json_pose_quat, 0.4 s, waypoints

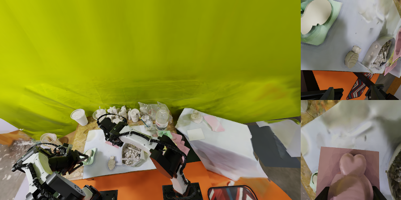R 283 139 120, 26 30 -92, -35 -86 -38, 50. L 169 291 140, 30 -52 -80, 48 -64 60, 47. Camera -55 -58 862, 65 -4 -76, -7 -100 -1
{"right": {"position": [0.283, 0.139, 0.120], "rotation": [0.176, -0.959, 0.200, -0.101], "gripper": 0.050}, "left": {"position": [0.169, 0.291, 0.140], "rotation": [0.308, 0.904, 0.289, 0.070], "gripper": 0.047}}

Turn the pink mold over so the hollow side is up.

{"right": {"position": [0.249, 0.157, 0.170], "rotation": [0.382, -0.890, 0.241, 0.062], "gripper": 0.045}, "left": {"position": [0.192, 0.254, 0.185], "rotation": [0.479, 0.751, 0.451, 0.043], "gripper": 0.048}}
